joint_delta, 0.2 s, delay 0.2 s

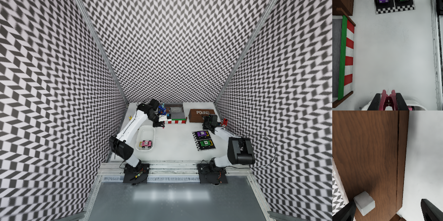R joints -2 85 43 -1 1 90, 396 -316 96, 72 -3 -69, -69 2 -72, 80. L joints -27 93 99 -80 28 60, 263 88 256, 0 -53 -85, -100 1 0, 18. Camera -112 59 896, 63 1 -77, 0 -100 -1

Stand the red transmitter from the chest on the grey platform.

R494401507388529434499 L500500500500500500494
